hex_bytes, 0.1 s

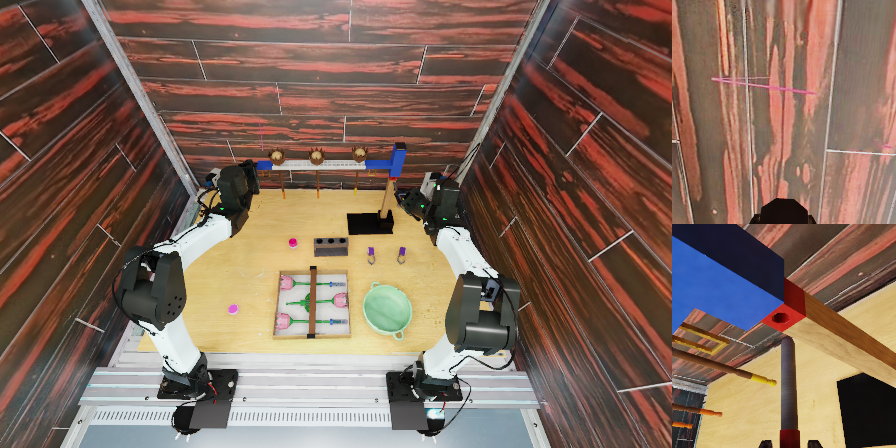R 217 600 605, -44 35 83, 66 75 3, 15. L -263 547 679, -7 5 100, 0 -100 5, 16. Camera 859, 2 78 63, 100 -2 0

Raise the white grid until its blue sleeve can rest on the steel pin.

800800800800800800FFF800800800800800800FFF
